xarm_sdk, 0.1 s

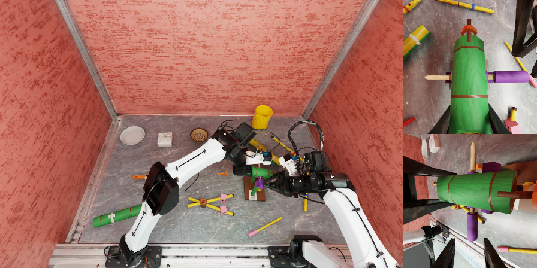R 210 -197 186, 30 67 -67, -5 -70 -72, 31. L 277 -138 169, -5 -54 -84, -100 8 0, 38. Camera -116 61 883, 63 -1 -77, 0 -100 1
right.set_servo_cartesian([210.1, -197.1, 186.0, -133.3, -10.4, -14.6])
right.set_gripper_position(277)
left.set_servo_cartesian([277.1, -138.2, 169.4, 179.9, -33.1, -94.7])
left.set_gripper_position(341)

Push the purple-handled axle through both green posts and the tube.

right.set_servo_cartesian([216.1, -190.7, 175.0, -134.0, -10.4, -15.3])
right.set_gripper_position(269)
left.set_servo_cartesian([277.1, -138.2, 169.5, 179.9, -33.1, -94.8])
left.set_gripper_position(0)
